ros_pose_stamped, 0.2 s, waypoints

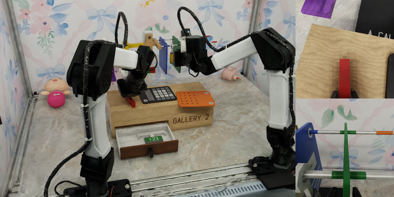R 497 -98 248, 99 2 -14, 2 -100 1, 18. L 356 156 149, 61 14 -78, 21 -98 -1, 12. Camera -658 297 701, 85 -19 -49, -21 -98 0
right_pose: {position: {x: 0.4965, y: -0.0983, z: 0.2482}, orientation: {x: -0.756, y: -0.012, z: -0.654, w: 0.004}}
right_gripper: {position: 0.0183}
left_pose: {position: {x: 0.3555, y: 0.1555, z: 0.1495}, orientation: {x: -0.937, y: -0.099, z: -0.332, w: 0.038}}
left_gripper: {position: 0.0118}

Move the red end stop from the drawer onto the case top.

left_pose: {position: {x: 0.3581, y: 0.1541, z: 0.1514}, orientation: {x: -0.934, y: -0.100, z: -0.340, w: 0.034}}
left_gripper: {position: 0.0000}
